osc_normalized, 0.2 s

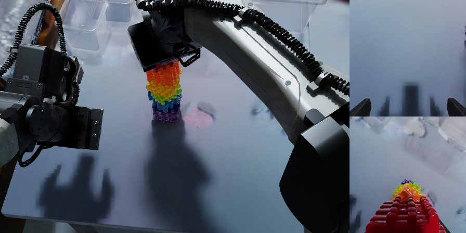R 394 18 200, 38 17 -91, 41 -91 0, 49. L 301 178 103, 41 -6 -91, -14 -99 0, 85. Camera -31 -20 733, 49 2 -87, 0 -100 -2

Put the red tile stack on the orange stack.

[-0.001, 0.000, -0.005, 0.000, 0.000, 0.000, 0.85, 0.000, 0.000, 0.000, 0.000, 0.000, 0.000, -0.83]
